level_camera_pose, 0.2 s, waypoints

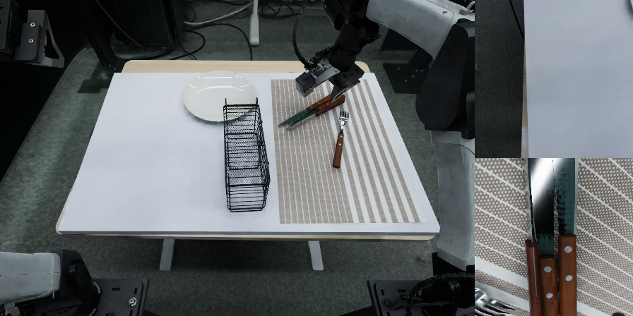R 224 475 536, -8 99 8, -54 -12 83, 57. L -307 246 344, 1 88 47, 100 0 -2, 94. Camera 550, 0 82 57, 100 0 0
R556619384492599508446488583057 L423562336501588547600500498094

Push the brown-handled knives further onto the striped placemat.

R559607382495599515446484583057 L423561336
